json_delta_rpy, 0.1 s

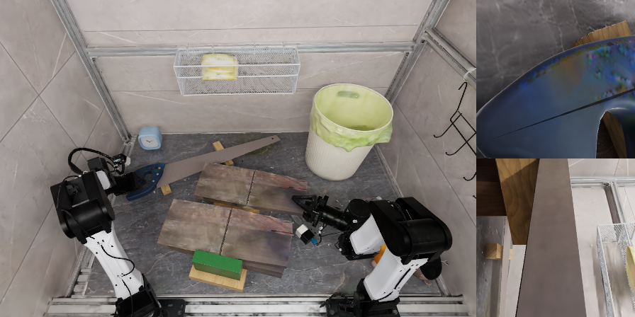R 293 -136 149, 48 88 0, 1 -1 100, 19. L 451 441 33, 58 -32 -75, 4 -90 42, 27. Camera -134 34 876, 64 1 -77, 0 -100 -2

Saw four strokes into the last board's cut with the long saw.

{"right": {"grip": 0.00}, "left": {"position": {"x": 4.8, "y": 4.4, "z": 24.5}, "rotation": {"roll": 1.0, "pitch": -1.5, "yaw": -1.6}, "grip": 0.00}}
